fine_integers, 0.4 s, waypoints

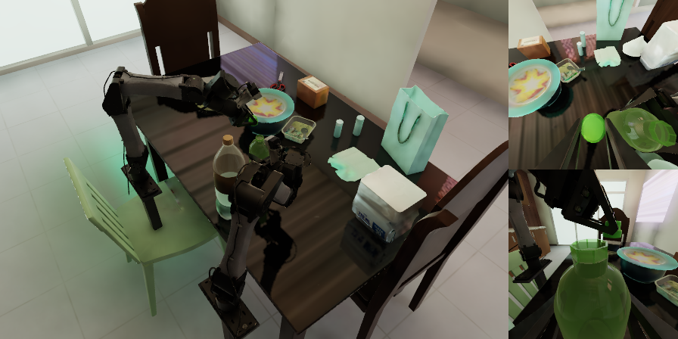R 357 7 182, -1 100 1, 100 1 1, 73. L 387 90 260, 74 -25 -63, -32 -95 0, 32. Camera -199 -711 1038, 41 56 -72, 80 -60 0
35691,662,18242,-11880,-12134,-12163,7296,38741,8988,26032,26760,-4429,12817,3178

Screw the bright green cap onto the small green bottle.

35457,3649,13815,-11220,-12631,-10804,5021,38342,8605,26021,26782,-4390,12799,1460
